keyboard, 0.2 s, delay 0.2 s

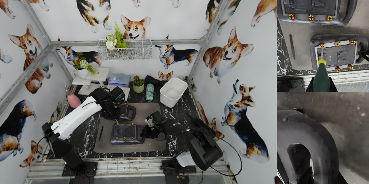R 26 841 312, -66 75 -4, 75 66 2, 32. L -152 662 357, 4 99 11, 100 -3 -8, 19. Camera 880, -1 76 65, 100 1 0

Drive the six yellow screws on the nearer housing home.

R> x32 L> d1 k2 q23 l3 x19
